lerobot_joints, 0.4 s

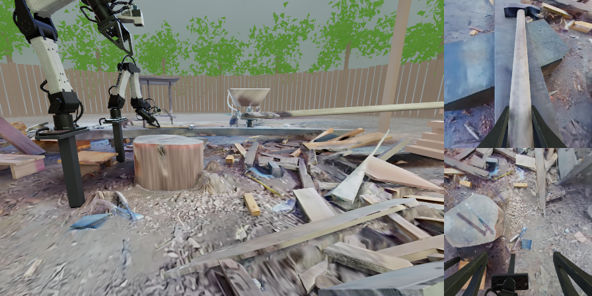R joints -14 77 99 -83 -5 -12, 278 -323 588, 48 -2 -88, -2 -100 2, 94. L joints 69 118 34 22 40 50, 219 532 215, 73 10 -67, 13 -99 1, 29. Camera 523 -1158 404, 12 97 -22, 99 -12 0
{"right_j1.pos": -13.6, "right_j2.pos": 77.3, "right_j3.pos": 98.6, "right_j4.pos": -83.3, "right_j5.pos": -5.1, "right_j6.pos": -11.7, "right_grip.pos": 100, "left_j1.pos": 68.5, "left_j2.pos": 118.4, "left_j3.pos": 34.0, "left_j4.pos": 22.2, "left_j5.pos": 40.2, "left_j6.pos": 50.5, "left_grip.pos": 31}

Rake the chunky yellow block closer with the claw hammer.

{"right_j1.pos": -13.6, "right_j2.pos": 77.3, "right_j3.pos": 98.6, "right_j4.pos": -83.3, "right_j5.pos": -5.1, "right_j6.pos": -11.7, "right_grip.pos": 100, "left_j1.pos": 68.4, "left_j2.pos": 100.7, "left_j3.pos": 36.6, "left_j4.pos": 1.0, "left_j5.pos": 40.2, "left_j6.pos": 50.3, "left_grip.pos": 0}
